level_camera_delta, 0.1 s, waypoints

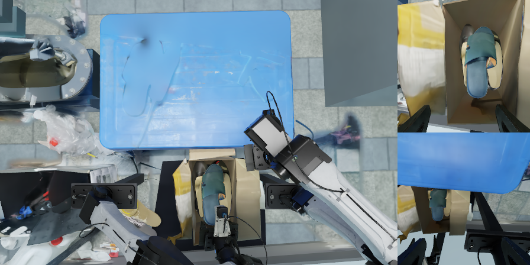R 178 741 -22, 1 100 -1, 99 -1 12, 91. L 38 922 -262, -22 90 37, 97 22 4, 80. Camera 858, -1 100 5, 100 1 0

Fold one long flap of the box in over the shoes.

R488506471499469499501 L460498524489497494501
